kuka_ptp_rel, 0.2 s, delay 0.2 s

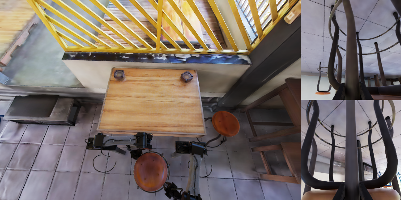R joints 168 179 89 -16 33 -60, -257 -161 -315, 35 48 -81, -79 61 2, 21. L joints -87 181 54 48 31 -112, -69 79 -320, -50 -19 -85, 35 -93 0, 21. Camera -119 -40 942, 46 3 -89, 4 -100 -1

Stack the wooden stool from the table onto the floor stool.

R: PTP_REL {A1 -0.11, A2 1.29, A3 1.37, A4 0.00, A5 -0.17, A6 -0.37}
R: GRIP(0.0)
L: PTP_REL {A1 0.08, A2 1.46, A3 1.69, A4 -0.29, A5 0.10, A6 -0.14}
L: GRIP(0.0)
